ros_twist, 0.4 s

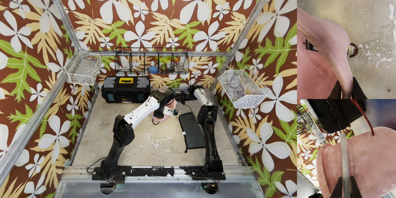R 499 -133 141, -3 99 -14, -44 -14 -89, 9. L 337 -11 171, 23 -5 -97, -95 19 -23, 16. Camera -117 66 894, 63 0 -78, 0 -100 0

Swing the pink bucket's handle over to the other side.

right_twist: {linear: {x: 0.010, y: 0.002, z: 0.050}, angular: {x: 0.03, y: -0.49, z: 0.04}}
right_gripper: {position: 0.006}
left_twist: {linear: {x: -0.002, y: 0.001, z: 0.000}, angular: {x: 0.00, y: 0.01, z: -0.02}}
left_gripper: {position: 0.000}
